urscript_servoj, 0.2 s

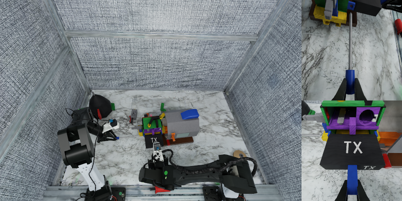R joints 83 104 62 -25 57 63, 187 46 101, 86 10 -50, 12 -99 1, 14. L joints 20 108 73 -82 42 107, 271 280 105, -8 -74 -67, -96 -11 24, 13. Camera -92 98 900, 63 -3 -78, -1 -100 3
servoj([1.4470, 1.8216, 1.0810, -0.4319, 0.9954, 1.1035]) # right
rq_move(216) # right
servoj([0.3505, 1.8798, 1.2800, -1.4228, 0.7269, 1.8630]) # left
rq_move(219) # left

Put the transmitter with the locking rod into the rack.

servoj([1.4368, 1.8246, 1.0807, -0.4150, 0.9885, 1.0804]) # right
rq_move(255) # right
rq_move(255) # left
